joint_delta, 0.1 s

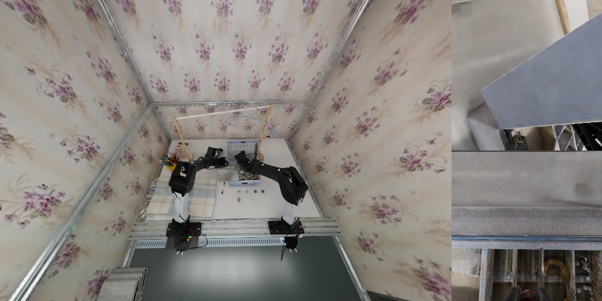R joints 37 109 74 -26 19 30, 393 -73 69, 56 2 -83, 4 -100 1, 13. L joints -20 118 73 -6 42 -27, 420 32 66, 22 -78 -58, -25 -62 74, 0. Camera -124 59 886, 64 -1 -77, -2 -100 0

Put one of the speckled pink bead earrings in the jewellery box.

R499500495507497495513 L498507499489488500500
